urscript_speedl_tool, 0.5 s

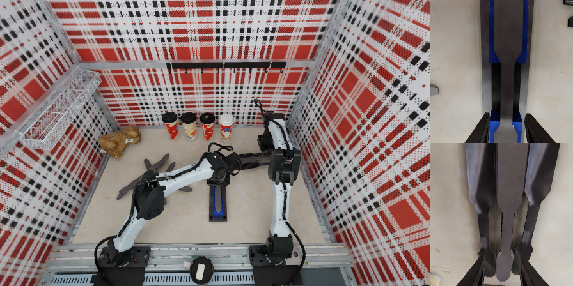R 261 803 612, -2 100 1, 14 1 -99, 37. L 11 792 429, 0 95 30, 100 0 1, 38. Camera 883, 0 76 64, 100 1 0

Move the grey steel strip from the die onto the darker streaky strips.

speedl(in_tool([-0.094, 0.039, -0.068, -0.01, 0.01, -0.60]), a=5) # right
rq_move(149) # right
speedl(in_tool([0.012, -0.102, -0.050, -0.13, 0.01, 0.65]), a=5) # left
rq_move(176) # left
